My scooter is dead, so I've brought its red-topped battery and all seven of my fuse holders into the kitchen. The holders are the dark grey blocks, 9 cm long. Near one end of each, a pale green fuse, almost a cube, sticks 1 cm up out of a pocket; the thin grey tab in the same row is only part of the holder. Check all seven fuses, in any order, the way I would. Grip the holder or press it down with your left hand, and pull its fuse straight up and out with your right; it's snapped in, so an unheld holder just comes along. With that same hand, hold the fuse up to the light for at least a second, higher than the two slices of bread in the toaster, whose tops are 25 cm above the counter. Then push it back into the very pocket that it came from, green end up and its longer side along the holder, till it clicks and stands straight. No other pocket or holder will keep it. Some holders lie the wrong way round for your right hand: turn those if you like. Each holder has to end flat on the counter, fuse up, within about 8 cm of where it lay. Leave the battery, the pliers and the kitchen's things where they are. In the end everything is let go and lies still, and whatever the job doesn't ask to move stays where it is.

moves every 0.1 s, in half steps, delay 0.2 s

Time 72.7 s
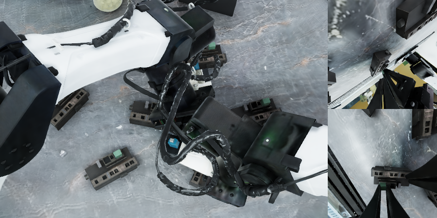C568 R525672284483598508536499593013 L523665296544571445584445496000

R497498497 L510496487
R496498498 L509496489
L506494492
L502494496
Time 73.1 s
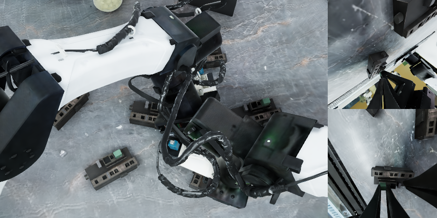C568 R524672283482598506535500594013 L525665294544571446584445497000

L498492499
L496492498
L496494498
L496494498
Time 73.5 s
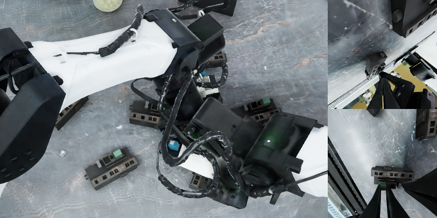C568 R524672283482598506534501594013 L526665294544571446584445497000

L498494499
L498496499
hold
hold
